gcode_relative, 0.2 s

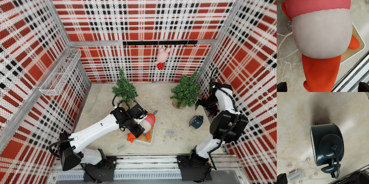R 285 -413 168, -6 4 -100, -64 -76 0, 87. L 164 69 186, 16 -25 -95, -75 -66 5, 87. Camera -121 55 879, 65 0 -76, -1 -100 0

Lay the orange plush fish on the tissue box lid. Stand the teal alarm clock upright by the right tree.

T1 G91 G1 X1.3 Y0.1 Z9.0 A-0.1 B0.2 C0.0 S87.2
T2 G91 G1 X-0.8 Y1.8 Z8.4 A0.2 B-0.2 C-0.2 S87.2
